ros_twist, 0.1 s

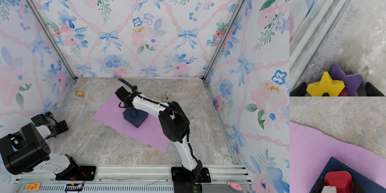R 397 11 98, 57 -6 -82, -10 -100 1, 36. L 250 501 19, 50 28 -82, 50 -87 0, 84. Camera -115 -58 822, 62 0 -78, 1 -100 1

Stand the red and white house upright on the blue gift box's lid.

right_twist: {linear: {x: 0.001, y: 0.005, z: 0.004}, angular: {x: -0.03, y: -0.02, z: 0.04}}
right_gripper: {position: 0.031}
left_twist: {linear: {x: 0.000, y: 0.000, z: 0.000}, angular: {x: 0.00, y: 0.00, z: 0.00}}
left_gripper: {position: 0.084}
